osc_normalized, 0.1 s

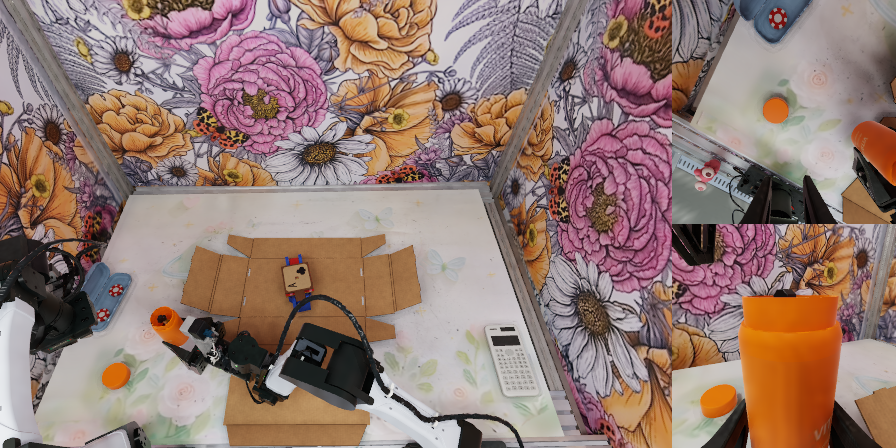R 238 270 104, 38 91 15, 92 -39 1, 53. L 186 394 219, 17 12 -98, 53 -85 -1, 21. Camera -119 -69 897, 63 -1 -77, -2 -100 0

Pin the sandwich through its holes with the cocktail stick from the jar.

[0.000, 0.000, 0.000, 0.000, 0.000, 0.000, 0.74, 0.007, -0.027, 0.020, 0.028, -0.012, -0.110, 0.60]
